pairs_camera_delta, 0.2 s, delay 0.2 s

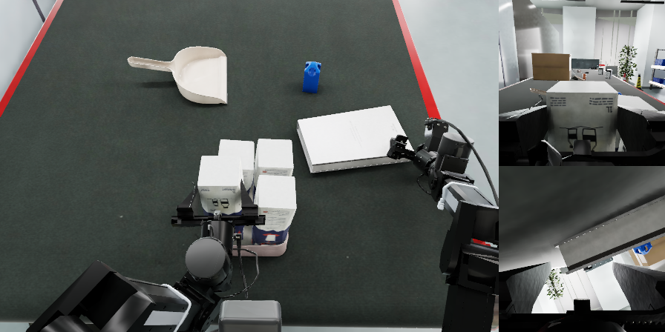R 406 -54 1048, -16 -42 89, -92 -26 -29, 84. L -55 33 763, 1 -85 53, 100 -2 -6, 70. Camera 853, -3 -60 -80

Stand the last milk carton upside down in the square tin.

R: position x=+0 y=+0 z=+0 grip=+1 | L: position x=+0 y=+8 z=+9 rotation rx=-0.1 ry=-0.1 rz=+0.1 grip=-7
